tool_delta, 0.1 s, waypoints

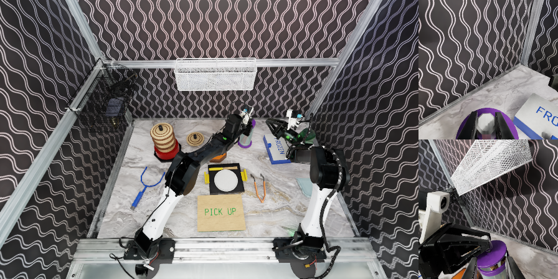R 286 661 639, -76 -19 62, 53 38 76, 27. L 198 680 673, 62 18 76, 78 0 -63, 18. Camera 879, -1 78 62, 100 1 0

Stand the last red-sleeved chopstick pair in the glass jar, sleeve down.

R500500500500501499501 L468500508499501500497
